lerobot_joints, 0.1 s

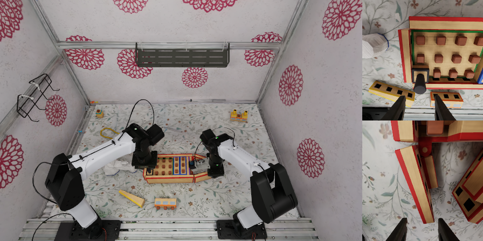R joints 24 88 59 -63 0 -66, 223 -203 77, -2 -1 -100, 100 1 -2, 42. L joints -42 99 81 -72 1 -43, 230 95 120, 0 0 -100, 2 -100 0, 39. Camera -130 -65 890, 63 1 -77, 0 -100 -1
{"right_j1.pos": 24.3, "right_j2.pos": 88.0, "right_j3.pos": 59.2, "right_j4.pos": -63.4, "right_j5.pos": 0.0, "right_j6.pos": -65.9, "right_grip.pos": 46, "left_j1.pos": -41.5, "left_j2.pos": 99.0, "left_j3.pos": 80.6, "left_j4.pos": -71.9, "left_j5.pos": 0.7, "left_j6.pos": -43.2, "left_grip.pos": 43}

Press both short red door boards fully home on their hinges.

{"right_j1.pos": 24.2, "right_j2.pos": 89.6, "right_j3.pos": 57.6, "right_j4.pos": -59.0, "right_j5.pos": -0.2, "right_j6.pos": -66.4, "right_grip.pos": 46, "left_j1.pos": -41.5, "left_j2.pos": 99.0, "left_j3.pos": 80.6, "left_j4.pos": -71.9, "left_j5.pos": 0.7, "left_j6.pos": -43.2, "left_grip.pos": 42}
